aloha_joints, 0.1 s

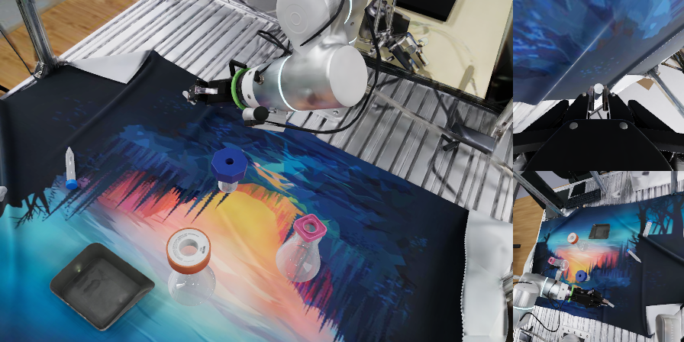R joints -35 -36 50 144 -74 10 36, 296 -198 66, -12 -77 -62, 72 -50 48, 12. Camera 909 243 782, -56 -24 -79, -50 86 9
[-0.615, -0.628, 0.870, 2.510, -1.289, 0.173, 0.623, 0.13]

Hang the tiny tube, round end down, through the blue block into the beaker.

[-0.612, -0.510, 0.906, 2.496, -1.193, 0.259, 0.845, 0.00]
